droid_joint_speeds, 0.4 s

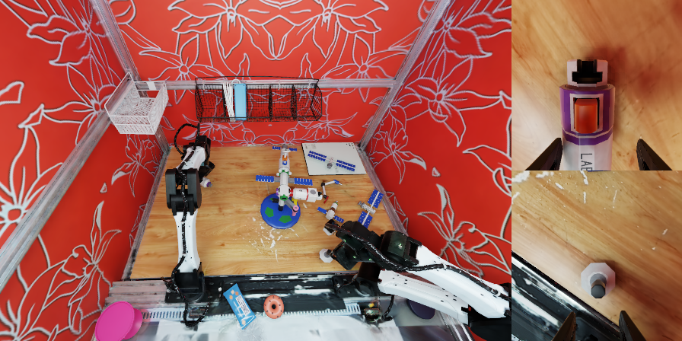R joints 54 35 36 -70 7 16, 92 -205 109, 30 23 -93, 59 -81 -1, 40. L joints 1 134 113 -59 -12 -57, 497 339 47, 18 21 -96, 84 -54 4, 67. Camera -148 96 863, 64 -2 -77, -3 -100 1

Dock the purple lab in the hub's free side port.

[0.00, 0.00, 0.00, 0.00, 0.00, 0.00, 0.59, -0.01, 0.01, 0.00, 0.01, 0.00, -0.01, 0.28]
